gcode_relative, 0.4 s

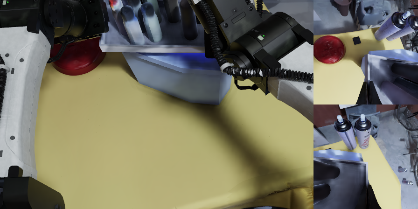R 397 -137 239, 67 -18 -72, -24 -97 2, 3. L 478 91 237, 47 -35 -81, -20 -94 28, 5. Camera -7 0 860, 43 3 -90, -19 -97 -13

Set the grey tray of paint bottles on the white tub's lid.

T1 G91 G1 X2.3 Y-1.3 Z-20.1 A-0.1 B0.1 C-0.7 S0.0
T2 G91 G1 X4.5 Y-3.0 Z-20.9 A0.1 B0.4 C-0.8 S0.0
